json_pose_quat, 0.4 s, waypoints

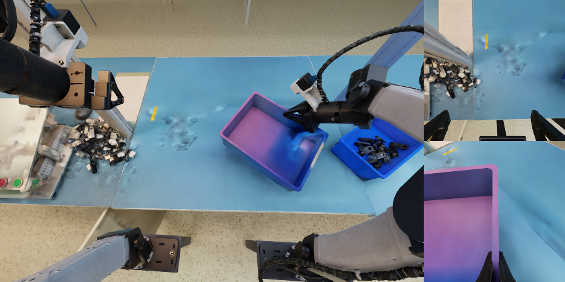R 395 -206 132, 43 65 -63, 80 -59 -6, 7. L 276 251 320, 48 0 -88, -1 -100 -1, 93. Camera 55 3 566, 48 5 -88, 5 -100 -3
{"right": {"position": [0.395, -0.206, 0.132], "rotation": [0.219, -0.811, -0.395, -0.373], "gripper": 0.007}, "left": {"position": [0.276, 0.251, 0.320], "rotation": [0.003, -0.969, 0.004, -0.248], "gripper": 0.093}}

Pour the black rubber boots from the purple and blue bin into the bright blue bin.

{"right": {"position": [0.395, -0.201, 0.077], "rotation": [0.218, -0.826, -0.390, -0.344], "gripper": 0.000}}
